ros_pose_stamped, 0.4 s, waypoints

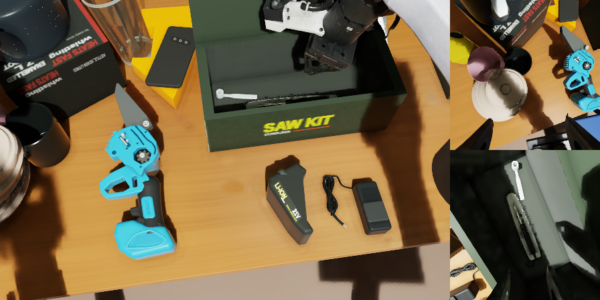R 449 -116 163, 17 27 -95, 96 -28 9, 38. L 253 373 295, 45 -10 -89, -21 -98 1, 74. Camera -1 -1 711, 45 4 -89, 3 -100 -4
right_pose: {position: {x: 0.4486, y: -0.1162, z: 0.1632}, orientation: {x: -0.785, y: -0.598, z: -0.151, w: 0.059}}
right_gripper: {position: 0.0379}
left_pose: {position: {x: 0.2530, y: 0.3731, z: 0.2950}, orientation: {x: 0.967, y: -0.100, z: 0.234, w: 0.029}}
left_gripper: {position: 0.0744}

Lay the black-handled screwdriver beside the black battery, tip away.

right_pose: {position: {x: 0.4608, y: -0.1216, z: 0.0990}, orientation: {x: -0.675, y: -0.727, z: -0.105, w: 0.063}}
right_gripper: {position: 0.0359}
left_pose: {position: {x: 0.2537, y: 0.3730, z: 0.2955}, orientation: {x: 0.967, y: -0.102, z: 0.232, w: 0.030}}
left_gripper: {position: 0.0739}
